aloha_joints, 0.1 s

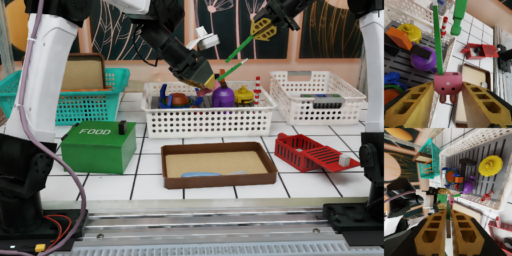R joints 7 112 115 -74 -46 16, 409 -144 256, 15 74 -66, 4 -67 -74, 6. L joints -30 116 95 -43 38 27, 363 -23 142, 0 -71 -71, -92 -27 28, 42. Camera -572 51 403, 93 -4 -37, -4 -100 0
[-0.520, 2.018, 1.665, -0.747, 0.660, 0.475, 0.45, 0.114, 1.954, 2.005, -1.292, -0.805, 0.271, 0.07]

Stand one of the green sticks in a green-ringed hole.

[-0.521, 2.018, 1.665, -0.747, 0.660, 0.475, 0.33, 0.006, 1.978, 2.124, -1.498, -0.644, 0.236, 0.00]
